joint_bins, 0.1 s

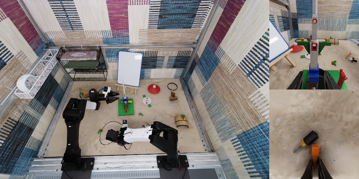R joints 73 107 65 -43 22 73, 159 2 16, 36 -2 -93, -1 -100 2, 7. L joints -9 135 73 71 78 -8, 448 67 128, 4 -100 3, -100 -4 1, 38. Camera -107 -65 902, 62 -1 -78, -2 -100 -1

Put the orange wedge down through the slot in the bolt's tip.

128 127 127 129 128 128 0 128 128 128 128 128 128 105
